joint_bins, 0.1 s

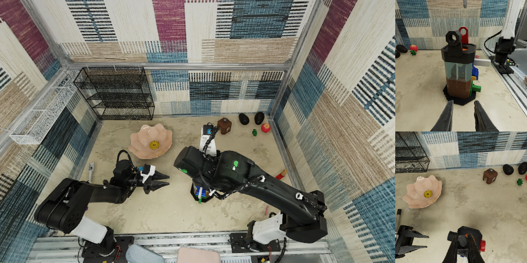R joints 70 78 99 -78 49 56, 221 -95 358, 82 7 -56, 2 -99 -11, 12. L joints -19 89 21 56 72 14, 223 64 140, -1 -100 -7, -100 1 -1, 25. Camera -132 -73 893, 64 -1 -77, -3 -100 -1

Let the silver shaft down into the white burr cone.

130 135 121 126 134 143 1 128 128 128 128 128 128 69
